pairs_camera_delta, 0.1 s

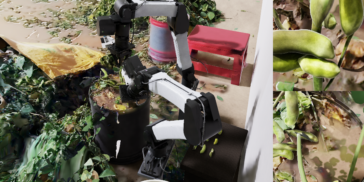R -69 -115 1201, -9 80 59, 69 -38 62, 19. L -40 30 1142, -34 32 89, 92 -8 38, 5. Camera 1048, 0 -80 -60

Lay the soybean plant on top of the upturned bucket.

R: position x=+5 y=-49 z=-37 rotation rx=-4.0 ry=-6.7 rz=+8.9 grip=+1 | L: position x=+3 y=+3 z=+2 rotation rx=-0.6 ry=+1.1 rz=-0.4 grip=-3
